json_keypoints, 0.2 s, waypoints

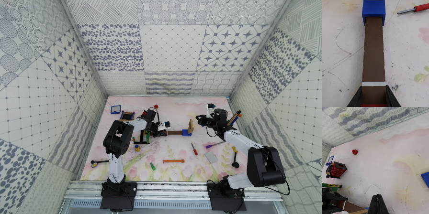R 413 -186 156, 71 48 -51, 17 -82 -54, 0. L 350 40 39, 1 -72 -70, -100 -3 1, 30. Camera -95 65 906, 62 1 -78, 1 -100 0
{"right": {"points": [328.0, -243.9, 216.7, 411.7, -177.6, 161.0, 415.2, -194.1, 150.2]}, "left": {"points": [348.2, 126.0, 123.0, 324.6, 39.4, 39.5, 374.5, 40.7, 39.0]}}

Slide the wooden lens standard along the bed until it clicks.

{"right": {"points": [306.4, -256.0, 160.7, 362.0, -163.2, 107.8, 367.3, -176.5, 93.8]}, "left": {"points": [348.2, 126.0, 123.0, 339.6, 39.8, 39.3, 359.6, 40.3, 39.1]}}
